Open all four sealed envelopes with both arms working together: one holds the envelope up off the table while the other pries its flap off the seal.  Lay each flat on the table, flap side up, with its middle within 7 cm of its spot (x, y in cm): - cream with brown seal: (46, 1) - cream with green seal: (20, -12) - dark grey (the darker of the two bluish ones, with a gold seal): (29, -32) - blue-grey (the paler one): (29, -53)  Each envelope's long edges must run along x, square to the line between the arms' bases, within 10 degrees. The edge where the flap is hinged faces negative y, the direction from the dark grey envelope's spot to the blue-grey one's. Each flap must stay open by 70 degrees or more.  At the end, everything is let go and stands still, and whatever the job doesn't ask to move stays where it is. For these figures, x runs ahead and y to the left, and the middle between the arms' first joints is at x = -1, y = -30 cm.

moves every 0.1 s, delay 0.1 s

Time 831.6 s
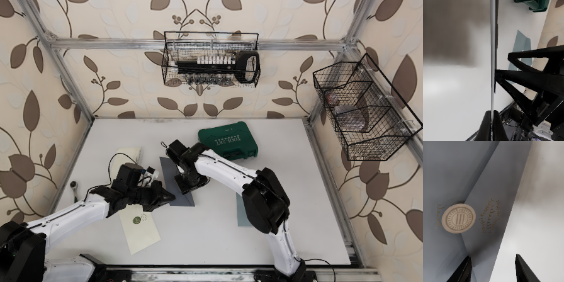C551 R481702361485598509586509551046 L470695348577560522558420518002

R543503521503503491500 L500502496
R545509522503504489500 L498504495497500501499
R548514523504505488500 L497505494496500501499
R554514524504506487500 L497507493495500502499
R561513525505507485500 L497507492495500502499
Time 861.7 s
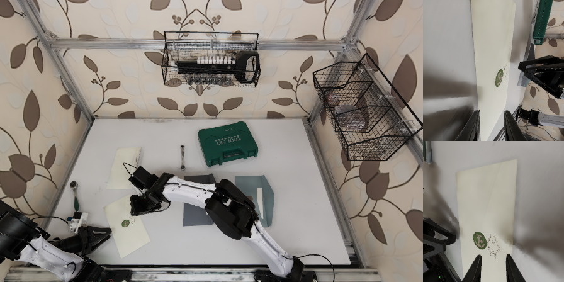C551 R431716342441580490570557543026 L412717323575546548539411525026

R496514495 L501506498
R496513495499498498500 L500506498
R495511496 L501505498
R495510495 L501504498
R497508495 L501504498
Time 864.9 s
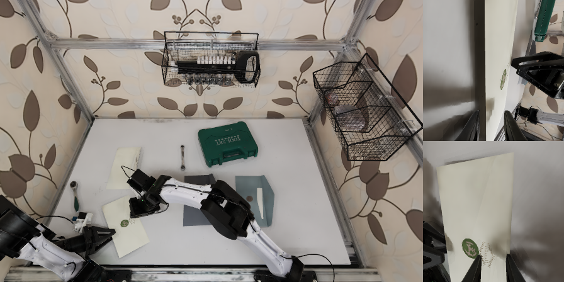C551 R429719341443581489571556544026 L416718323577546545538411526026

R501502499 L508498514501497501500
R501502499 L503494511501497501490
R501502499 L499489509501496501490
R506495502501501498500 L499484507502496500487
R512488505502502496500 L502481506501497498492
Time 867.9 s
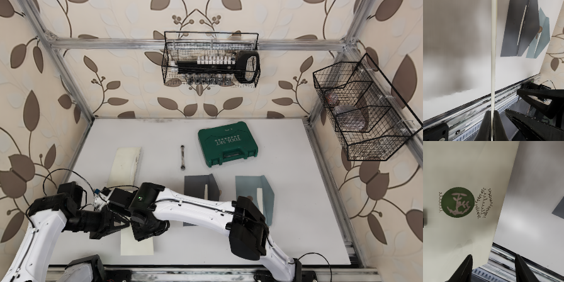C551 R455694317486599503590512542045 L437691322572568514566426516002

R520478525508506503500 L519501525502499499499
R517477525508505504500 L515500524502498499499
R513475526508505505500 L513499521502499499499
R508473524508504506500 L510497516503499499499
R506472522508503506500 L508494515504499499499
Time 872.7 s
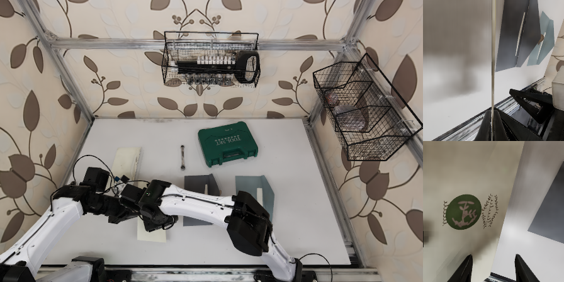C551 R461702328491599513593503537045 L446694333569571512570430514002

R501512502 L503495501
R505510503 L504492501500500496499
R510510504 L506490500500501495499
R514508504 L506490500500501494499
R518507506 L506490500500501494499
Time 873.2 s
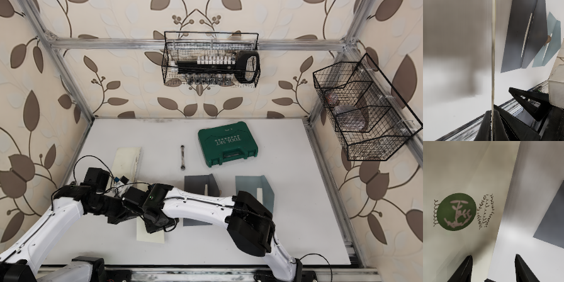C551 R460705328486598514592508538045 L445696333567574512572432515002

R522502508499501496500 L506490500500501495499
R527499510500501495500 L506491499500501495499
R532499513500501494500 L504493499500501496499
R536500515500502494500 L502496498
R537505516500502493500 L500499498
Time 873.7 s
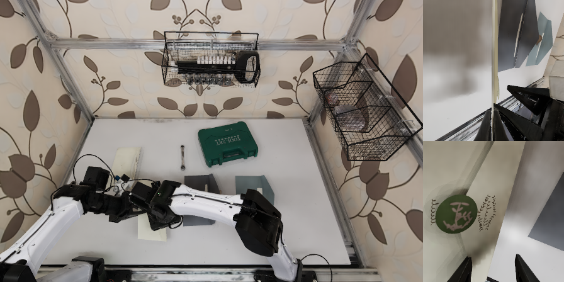C551 R464703330484598513592510539045 L447693334571569512568428513002

R532507515501502494500 L498503499
R522503510502499498500 L495506502501499505499
R524507509502500497500 L495506501500499505499
R531506510502500496500 L495506501500499505499
R538505510502501494500 L495506500500499505499
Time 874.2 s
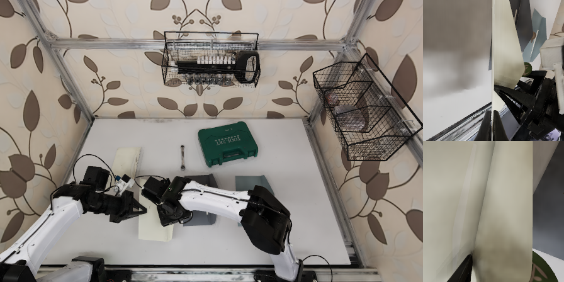C551 R469705334482598512592512538045 L448692333573567511566426513002

R538505509502502491500 L495506500500499505499
R545493506501502489500 L495506500499499505499
R552481505501503487500 L494507499499499505499
R552483504501503487500 L494508498499499505499
R544487503501503487500 L493509498499499506499
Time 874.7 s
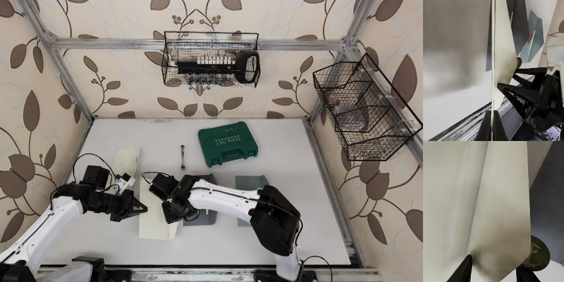C551 R478703336484598512592510537046 L449691333574566510565425513002

R522490499501500494500 L494509500500499506499
R509489497502499498500 L494509501500499505499
R505489499 L496507502501499504499
R504488499 L497505501
R502489499 L499504501
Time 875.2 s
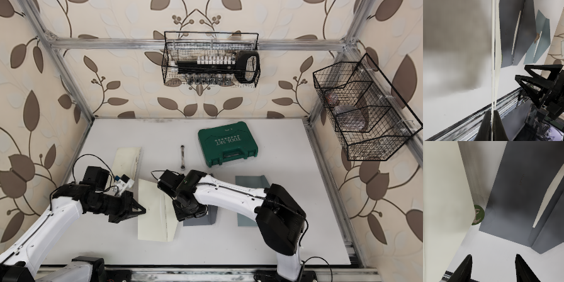C551 R483703337491599512593504536046 L447692333571570511568428514002

R501491499 L500502500
R500496499
hold
hold
hold
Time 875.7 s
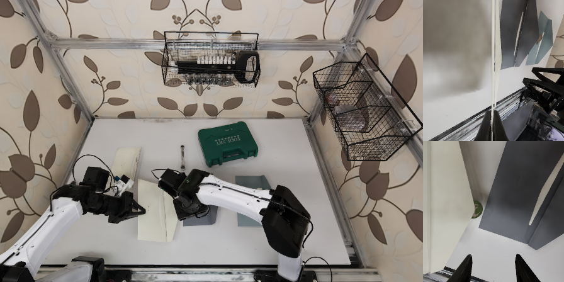C551 R484700337490599514593505536046 L447693333570570512569429514002

hold
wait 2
R512498502500501500500 L497500500499501498499
R524495505501503500500 L493500499499502497499
R536491508503505500500 L491502498499503496499
R541486512504507501500 L491502497499504495499
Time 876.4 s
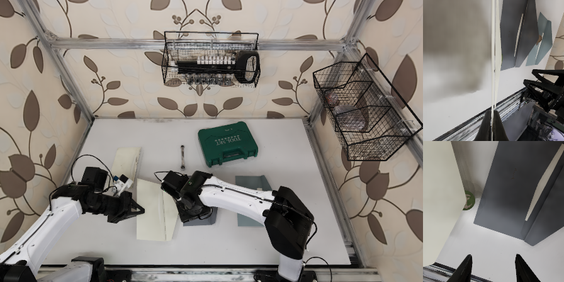C551 R488700335491599513593503536046 L445693334570570512569429514002

R543486515505507501500 L492501496499505494499
R530491512504505501500 L496500496500505494499
R530493510503504500500 L496501495500505494499
R533494510503504500500 L496502496500505493499
R541492511503505500500 L494505496499505492499
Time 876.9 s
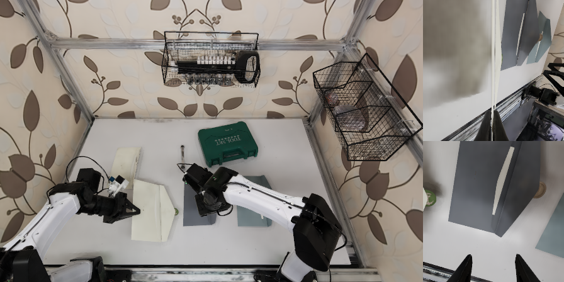C551 R503696339492598518596503529046 L441695334573567511566426511002

R532492510503505500500 L497504495499504493499
R532491510503504500500 L499505494499505493499
R535494509503504499500 L499506494500505492499
R542494508502505499500 L497510494498505491499
R533494508502504499500 L499508494498504492499
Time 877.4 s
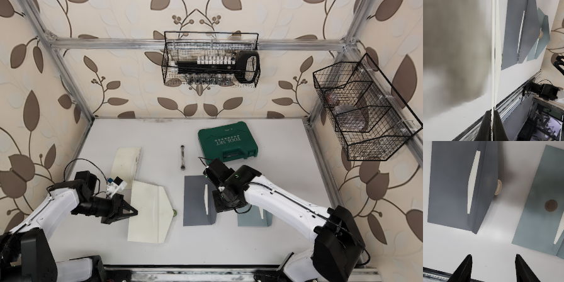C551 R517693342492597522597502523046 L438699334577563509563423508002

R532493508502504500500 L500508494499505492499
R535495508502504499500 L501509495500505491499
R542495507502504499500 L500512495499504490499
R531495506502503500500 L501509495499503491499
R530495505502502500500 L501507497501503491499
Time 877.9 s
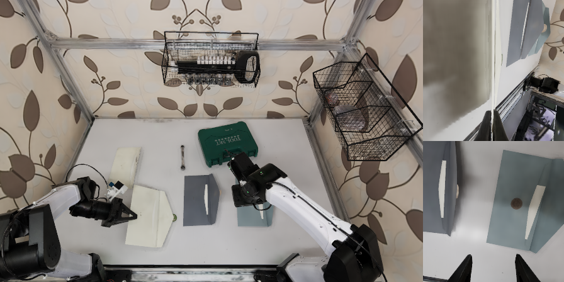C551 R532690345495596527599501514046 L437705333581558503558419506002

R532496506501502500500 L502507499501504491499
R539495507501504500500 L502510498500504490499
R542494508502504501500 L502510498500503491499
R540494507502503501500 L502507499501502492499
R535496506502501501500 L502505499501502493499
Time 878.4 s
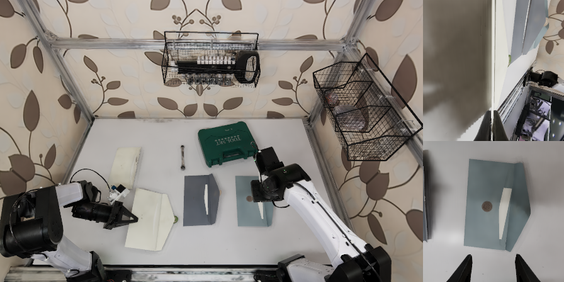C551 R548687348499595531600499506046 L436710332585553500553415503002

R535497507502501501500 L503503498500501493499
R536498508502501502500 L502502498499501493499
R527498508 L502500498498500494499
R521501508503499502500 L502499498498500495514
R517503510504499502500 L502498498498500497513
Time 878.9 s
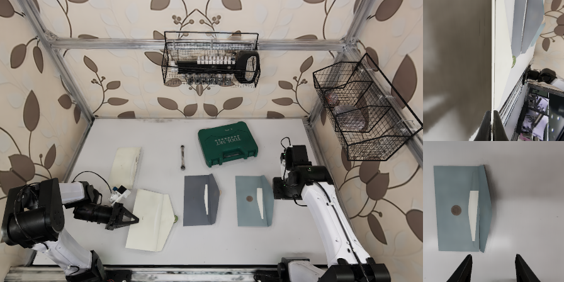C551 R565686350502595532600498499046 L437712332587549499549413500003

R511503509504499503500 L498504498498500497516
R506500509504499502500 L494509498497499497507
R499498509503498502500 L491515497497499497510
R498498508503498503500 L491517497497500498507
R498498507503499503500 L489512497
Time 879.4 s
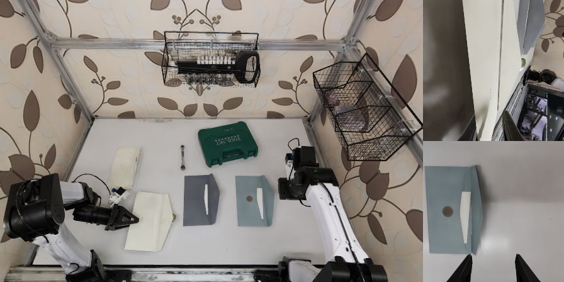C551 R569687350502594533600498499046 L435715333588547500547412501024

R498498507503500503500 L486507497
R498499506502500502500 L484501498
R499499504 L486498496498501498500
R500500503 L490496492496502497500
L495496490494502497500
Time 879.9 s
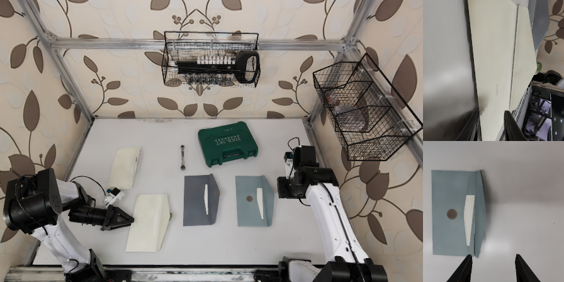C551 R568687352500594535600500501046 L429719334587548503548413498026

L496494491494502497500
L495493492494502497500
L494492492494501497500
L494492492493501497500
L498492491493501497500
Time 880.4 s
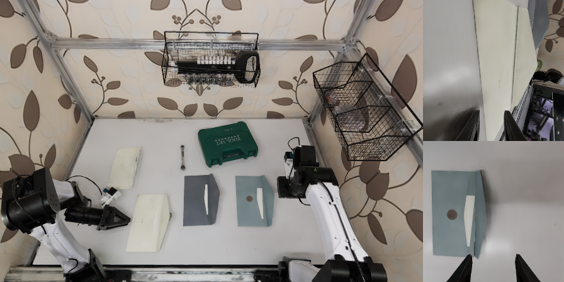C551 R568687352500594535600500501046 L426718334587549503549413496026

L500493491493501496500
L502494492493501496500
L502494492493501496500
L502495493493501496500
L502495493493501496500
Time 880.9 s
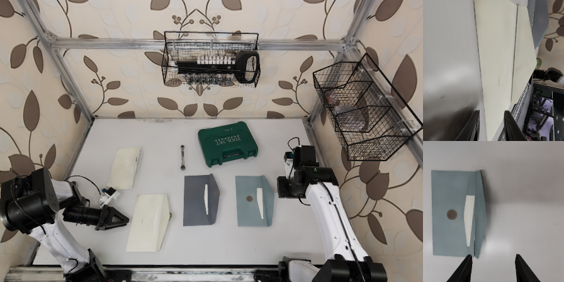C551 R568687352500594535600500501046 L425717334587549501549413497026

L502496494494500497500
L502496494495500498500
L501497496497500499500
L501498498
hold
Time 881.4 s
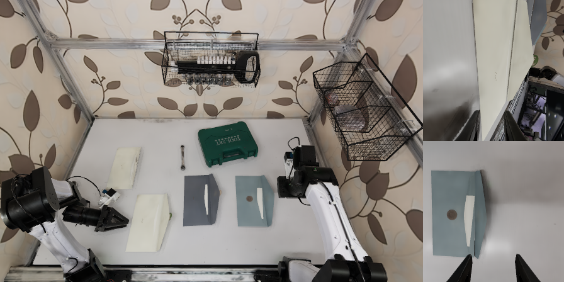C551 R568687352500594535600500501046 L426716332589547499547411501026

hold
hold
hold
L495495501
L490490501
L486479501
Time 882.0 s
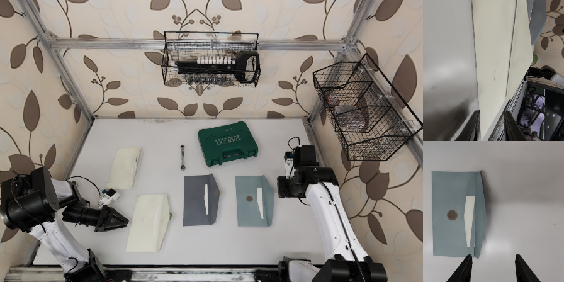C551 R568687352500594535600500501046 L425716332589546498546411502026

L486470499
L490468497
L494469495
L498479495
L501487495
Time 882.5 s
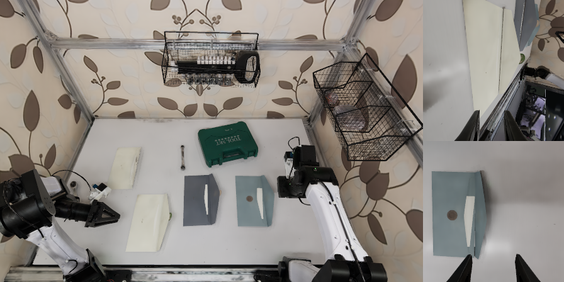C551 R568687352500594535600500501046 L420706333588547499547412502026

L501493496
L500495498
L500496499
L500496500
L500497500
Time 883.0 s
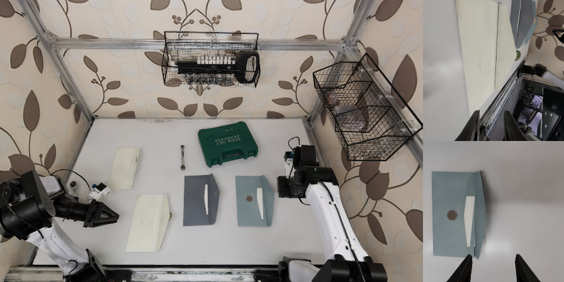C551 R568687352500594535600500501046 L420705332589546498546411502026

hold
hold
hold
hold
hold
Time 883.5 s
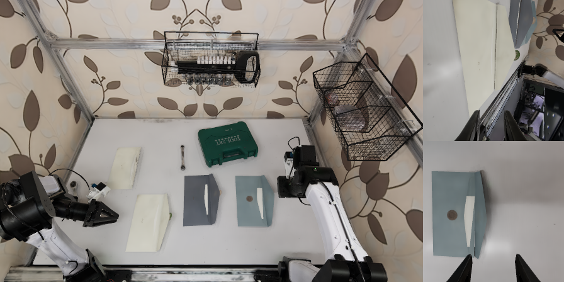C551 R568687352500594535600500501046 L420704332589546498546411501026

hold
hold
hold
hold
hold
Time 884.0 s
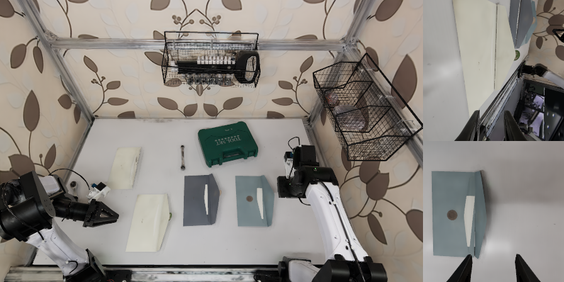C551 R568687352500594535600500501046 L420704332589546498546411501026

hold
hold
hold
hold
hold
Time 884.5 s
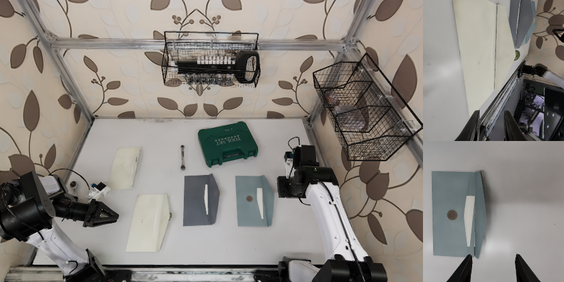C551 R568687352500594535600500501046 L420704332589546498546411501026

done
